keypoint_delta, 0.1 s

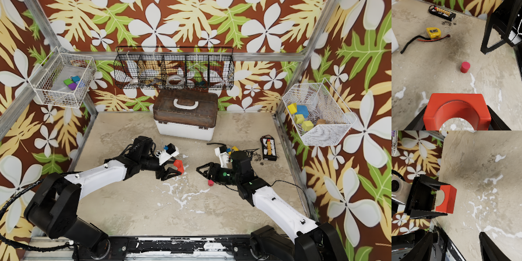R 28 728 361, -82 43 37, 51 85 15, 58. L -81 755 395, 85 52 13, 24 -15 -96, 60. Camera 898, 0 78 62, 100 0 0

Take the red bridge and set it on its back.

R499506475522539534558524531 L509497501462547542473536462
